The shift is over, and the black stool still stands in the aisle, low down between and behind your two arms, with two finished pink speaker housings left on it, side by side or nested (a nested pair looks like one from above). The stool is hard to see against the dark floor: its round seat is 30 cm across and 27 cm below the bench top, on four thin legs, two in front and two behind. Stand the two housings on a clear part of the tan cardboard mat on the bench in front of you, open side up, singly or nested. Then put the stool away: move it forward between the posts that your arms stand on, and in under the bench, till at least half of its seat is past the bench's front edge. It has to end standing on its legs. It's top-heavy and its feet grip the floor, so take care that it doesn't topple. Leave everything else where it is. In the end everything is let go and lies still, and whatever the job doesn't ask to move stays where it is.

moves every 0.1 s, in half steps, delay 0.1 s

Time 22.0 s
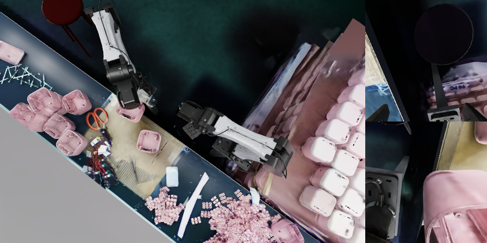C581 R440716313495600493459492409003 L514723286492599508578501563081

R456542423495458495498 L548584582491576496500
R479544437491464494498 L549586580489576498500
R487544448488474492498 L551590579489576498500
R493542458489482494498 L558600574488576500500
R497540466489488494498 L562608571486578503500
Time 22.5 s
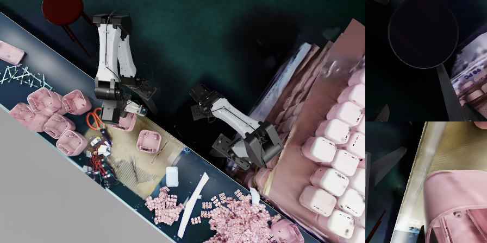C581 R430725303495600498472496404003 L526740304500600503599500515081

R503536473489490494498 L569616566487576507500
R506536478491494494498 L570622563486576509500
R509524482491494494498 L572624563486576511500
R509512482491496494498 L570624563488576511500
R507504484491496494498 L567622570490574510500
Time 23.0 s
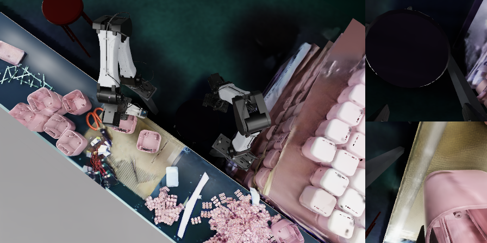C581 R429732301495600496476495403003 L542765316497600491593499463081

R507502486493496495498 L564618581492574512500
R508502490495498495498 L556612574492566512500
R509502492495498495498 L551608559492560510500
R507502494497498495498 L527590531491540508500
R505502497 L507578513491524508500
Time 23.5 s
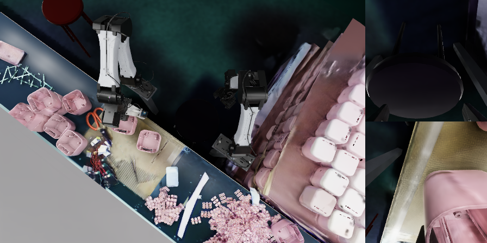C581 R430732300496600494476493403003 L557789331488599489568500427081

R504500497 L496546499493512506500
L493524493493506504500
L496508491495504503500
L498506488494504501500
L497506484492502502500
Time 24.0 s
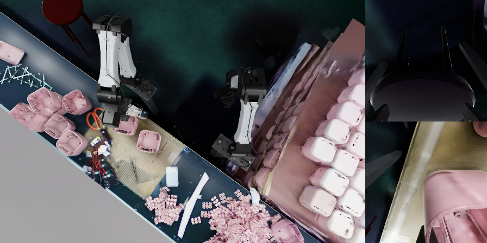C581 R430732300498600493477493403003 L557796333485598489563501422081

L496506482492502502500
L498506482492502502500
L498504482492502502500
L499502486492500502500
L500500490
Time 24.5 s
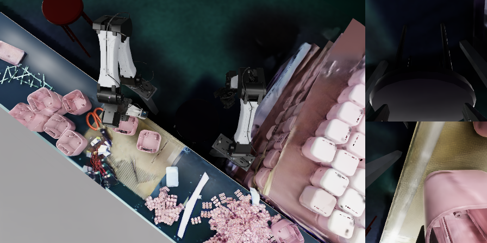C581 R430732300498600493477493403003 L557797332484598488562500422081

L499500496
hold
hold
hold
R500498500500500500538
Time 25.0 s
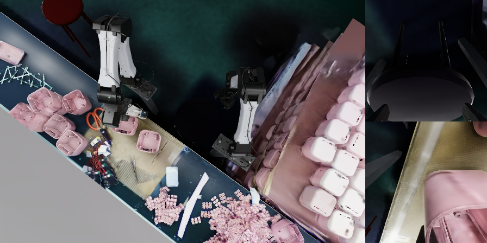C581 R430732300498600493477493403003 L557797331484598486562499422081

R500498500500500500538
R500500500500500500525
hold
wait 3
R500468502
R502436502
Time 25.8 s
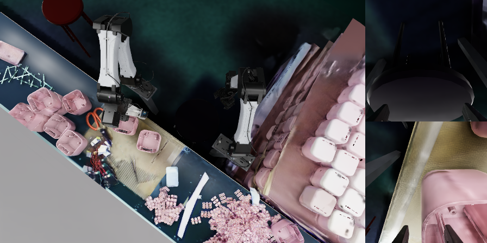C581 R430732299498600492477492403040 L557797331484598486562499422081

R539414502502486502500
R577412509504474501500
R623444524511460502500
R639472533517458503500
R645490531517458505500
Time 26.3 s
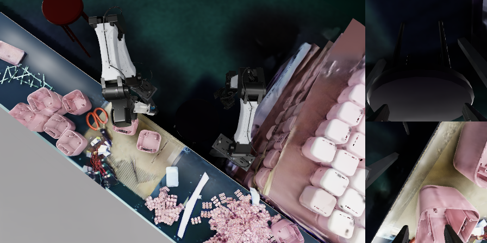C581 R445718298501600490498490400040 L557797331484598486562499422081

R647494521513460505500
R647498521509458504500
R648504527507454503500
R618534559504450501500
R591560587502446498500
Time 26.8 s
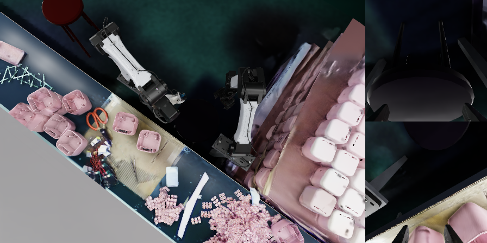C581 R476719304499600500537500407040 L557797331484598486562499422081

R562580612500444498500
R547590619499444496500
R548588617498446492500
R554588613498446488500
R560592614498446488500
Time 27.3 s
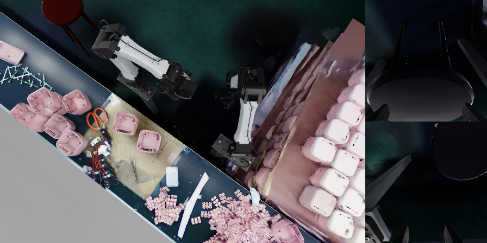C581 R486737328495600501573504432040 L557797331484598486562499422081

R561600616500446490500
R568612600500448492500
R575622587500448490500
R586632570500448488500
R590636561500446488500
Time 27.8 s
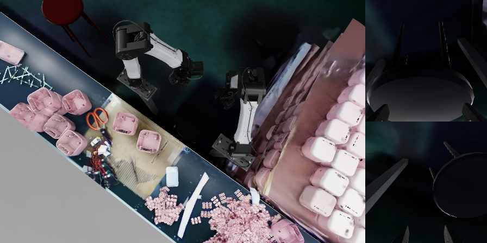C581 R494759349493600499594506465040 L557797331484598486562499422081

R601636555499442484500 L505530503502500498500
R612632557498440482500 L507562507
R607634555496438482500 L511598512503500495500
R599636553497438486500 L512616518507500494500
R575646538494448489500 L516620527511500494500
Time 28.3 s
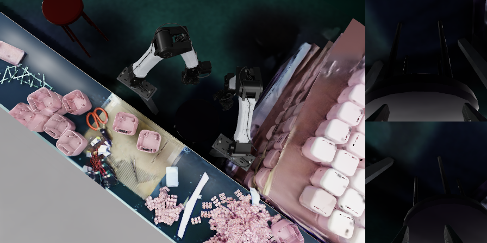C581 R509788360496600497600504500040 L557808331484597484562497422081

R554652524492458491500 L519620533513500491500
R529660504489470494500 L522620536513500491500
R515662493487480495500 L523620534513500491500
R511662485484488493500 L523614522511496492500
R509660484484490491500 L523608512509494492500
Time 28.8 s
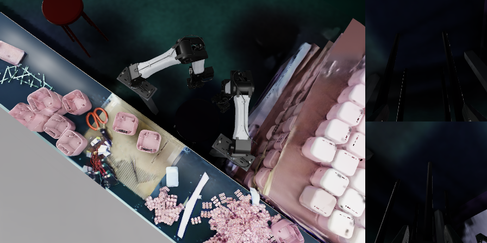C581 R517820363499600492598502520040 L559834334486598487563499422081

R512642477480494490500 L522598498506488491500
R508622472478496490500 L520592490506486491500
R508604462472498492500 L519586482504482491500
R507598454467500490500 L518586480504480491500
R500586451468502492500 L519574482504480491500
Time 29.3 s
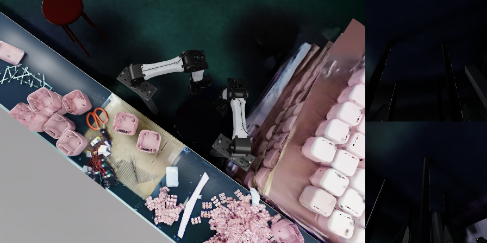C581 R521847358505598482598498521040 L561855331489599488568498427081

R490576449468502494500 L517562484505482493500
R484546460475502499500 L515534495503488493500
R482524473482502502500 L513514505503494495500
R480508484487502505500 L511500512503498495500
R481506488491502504500 L510498510
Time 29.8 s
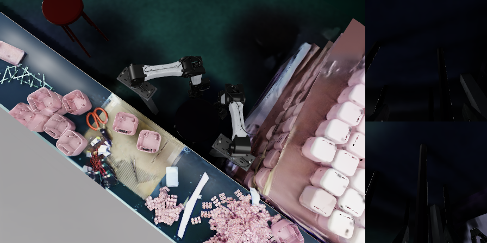C581 R523857353510595471598496521040 L562865327492599488574498433081

R479508488493502504500 L509498506
R475510487493502506500 L509498504
R475510489493502506500 L507498505
R478508492495500505500 L507498503
R487504497 L503498504
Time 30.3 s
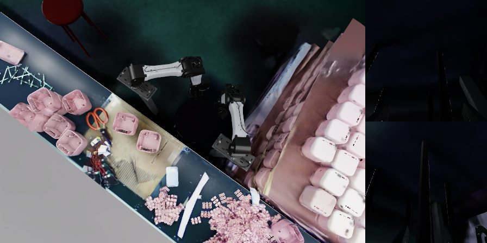C581 R522858351509594468598498520040 L563865328493599488574497433081

L501498504
R503498504 L501498504
R503498504 L499498504
R503498504 L499498504
R501500504 L499498504
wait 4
R504498501
R504498501
R504498501502500498540 L490498484493500506500
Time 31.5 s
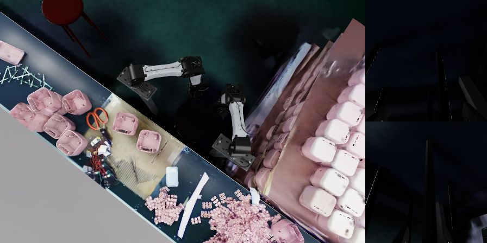C581 R520858351508594467598499520040 L563865328494599488574496433081

R504498501502500498540 L482496463484500510500
R509494484487502497521 L474496444475500515500
R516488468474502493500 L467494429469500519500
R519484453461502490500 L463496422466500521500
R511486443453502489500 L461498410464500522500
